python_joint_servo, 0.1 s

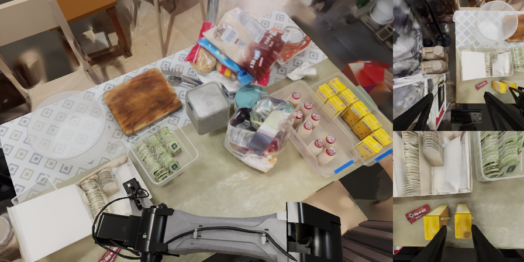R joints 54 90 65 -52 16 52, 221 -6 103, 34 1 -94, 0 -100 -1, 45. L joints 13 78 100 -84 6 12, 280 291 306, 47 1 -88, 1 -100 -1, 92. Camera 76 -56 828, 38 -21 -90, -48 -88 0
right.servo_j([0.943, 1.568, 1.142, -0.913, 0.287, 0.911])
right.gripper.move(0.045)
left.servo_j([0.232, 1.354, 1.744, -1.469, 0.112, 0.203])
left.gripper.move(0.092)

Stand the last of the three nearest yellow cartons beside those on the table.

right.servo_j([0.886, 1.467, 1.257, -1.120, 0.267, 0.844])
right.gripper.move(0.046)
